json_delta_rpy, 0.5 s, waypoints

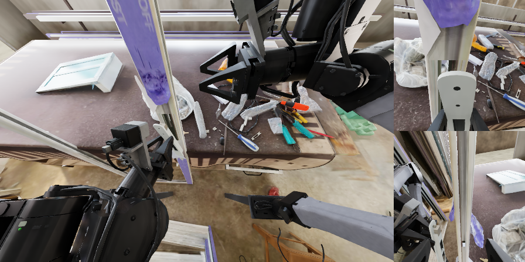R 262 -2 406, 0 99 -15, 99 -3 -15, 65. L 170 99 280, 93 -23 -28, -19 -97 16, 27. Camera 57 9 552, 46 2 -89, 3 -100 -1

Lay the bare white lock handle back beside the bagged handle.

{"right": {"position": {"x": -43.8, "y": -41.4, "z": -25.0}, "rotation": {"roll": -0.6, "pitch": 6.5, "yaw": 1.4}, "grip": 0.70}, "left": {"position": {"x": -20.9, "y": -36.7, "z": 24.0}, "rotation": {"roll": -11.0, "pitch": -4.9, "yaw": -24.2}, "grip": 0.00}}
